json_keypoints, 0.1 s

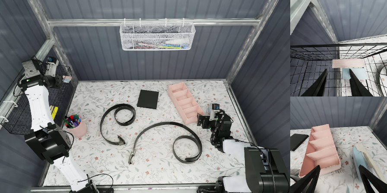R 384 -308 97, 91 3 -42, 1 -100 -4, 94. L 500 506 295, 77 10 -63, -5 -98 -22, 50. Camera -111 44 898, 62 0 -78, -1 -100 -1
{"right": {"points": [275.0, -311.5, 147.7, 383.2, -251.2, 99.7, 384.6, -364.9, 94.8]}, "left": {"points": [407.1, 494.1, 370.7, 498.0, 472.1, 287.7, 501.4, 540.2, 302.8]}}

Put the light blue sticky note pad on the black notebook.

{"right": {"points": [275.1, -311.6, 147.8, 383.3, -251.3, 99.8, 384.6, -365.0, 95.0]}, "left": {"points": [391.1, 491.1, 393.1, 483.6, 473.8, 313.0, 486.2, 531.4, 325.4]}}
